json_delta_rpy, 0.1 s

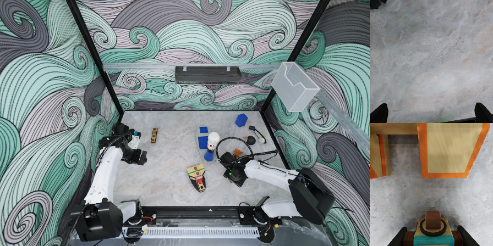R 184 -214 15, 19 -17 -97, -65 -76 0, 53. L 228 314 169, 25 -5 -97, -17 -98 0, 98. Camera -138 68 869, 66 -1 -75, 0 -100 0

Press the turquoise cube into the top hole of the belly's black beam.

{"right": {"position": {"x": 0.0, "y": 0.0, "z": 5.9}, "rotation": {"roll": 0.4, "pitch": -0.3, "yaw": 0.0}, "grip": 0.12}}
